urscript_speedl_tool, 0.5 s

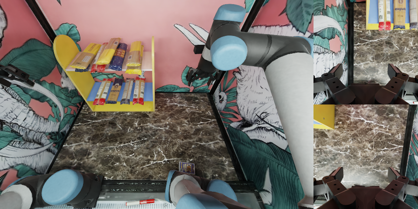R 210 382 437, 1 100 10, 100 -1 7, 85. L -524 311 350, 0 97 26, 100 0 -1, 85. Camera 798, 1 77 63, 100 -1 0

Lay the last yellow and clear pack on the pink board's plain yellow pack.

speedl(in_tool([-0.162, 0.085, 0.095, 0.02, -0.01, -0.01]), a=5) # right
rq_move(1) # right
speedl(in_tool([0.000, 0.000, 0.000, 0.00, 0.00, 0.00]), a=5) # left
rq_move(1) # left
